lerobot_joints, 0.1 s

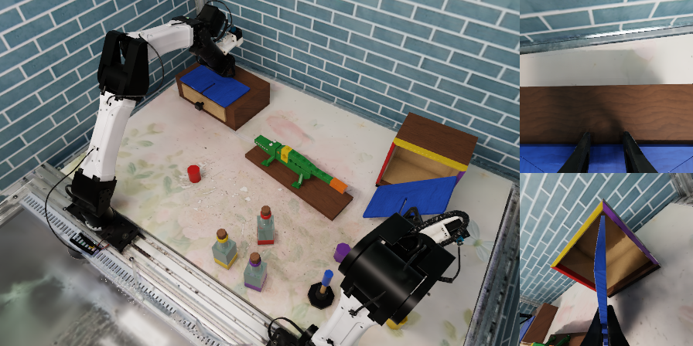R joints -14 100 17 75 -23 42, 387 -335 125, 98 16 -13, 2 -71 -71, 5. L joints 6 135 119 -42 6 11, 585 344 104, 53 -5 -84, -12 -99 -1, 34. Camera -164 -296 817, 51 35 -78, 57 -82 0
{"right_j1.pos": -14.1, "right_j2.pos": 100.0, "right_j3.pos": 17.2, "right_j4.pos": 74.8, "right_j5.pos": -23.1, "right_j6.pos": 42.2, "right_grip.pos": 5, "left_j1.pos": 6.2, "left_j2.pos": 135.1, "left_j3.pos": 118.9, "left_j4.pos": -41.9, "left_j5.pos": 6.4, "left_j6.pos": 10.6, "left_grip.pos": 36}

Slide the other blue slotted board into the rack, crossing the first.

{"right_j1.pos": -14.1, "right_j2.pos": 100.0, "right_j3.pos": 17.2, "right_j4.pos": 74.8, "right_j5.pos": -23.0, "right_j6.pos": 42.2, "right_grip.pos": 0, "left_j1.pos": 6.8, "left_j2.pos": 132.8, "left_j3.pos": 113.7, "left_j4.pos": -48.2, "left_j5.pos": 5.3, "left_j6.pos": 11.8, "left_grip.pos": 37}
